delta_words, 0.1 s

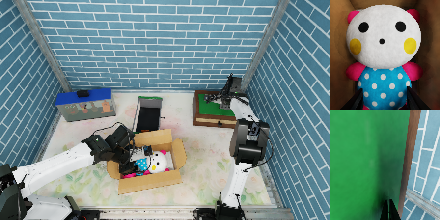R 334 729 688, 6 73 68, 6 -68 73, 0. L -97 745 315, 49 87 8, 17 0 -99, 58. Camera 875, 2 77 64, 100 -2 0

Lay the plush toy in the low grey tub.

R right 1 up 7 away 1 L right 0 close 40
